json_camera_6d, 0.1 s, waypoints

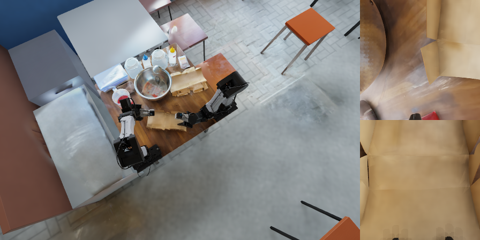R -3 10 1164, -78 14 61, 7 -95 31, 41. L -251 -67 1129, 21 -25 95, -4 96 26, 0. Camera 1128, 0 -30 -95
{"right": {"position": [-0.003, 0.010, 1.164], "rotation": [-0.621, -0.282, -0.731, 0.067, -0.949, 0.309], "gripper": 0.041}, "left": {"position": [-0.251, -0.067, 1.129], "rotation": [0.978, 0.088, -0.191, -0.036, 0.964, 0.263], "gripper": 0.000}}

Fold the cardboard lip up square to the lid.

{"right": {"position": [0.002, 0.010, 1.171], "rotation": [-0.647, -0.256, -0.718, 0.056, -0.955, 0.290], "gripper": 0.040}, "left": {"position": [-0.252, -0.062, 1.161], "rotation": [0.977, 0.080, -0.195, -0.016, 0.951, 0.309], "gripper": 0.000}}
